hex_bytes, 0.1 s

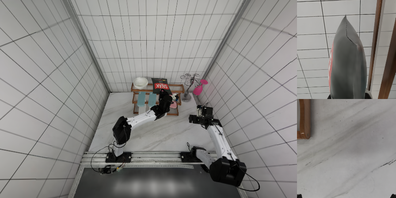R 406 726 393, 7 82 56, 99 0 -11, 91. L 111 530 539, -2 3 100, -2 100 -3, 27. Camera 889, 0 76 65, 100 0 0

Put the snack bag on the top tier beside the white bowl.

8008008008008008000397F084587C7D27F3801BA5
